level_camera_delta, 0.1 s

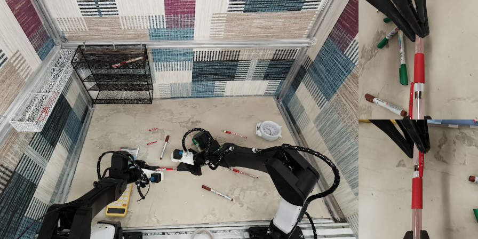R -7 802 376, -76 65 -3, -3 1 100, 8. L -111 800 369, 72 53 44, 1 63 -77, 13. Camera 880, -1 78 63, 100 1 0

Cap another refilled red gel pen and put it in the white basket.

R494500499500500500492 L500499500500500500487
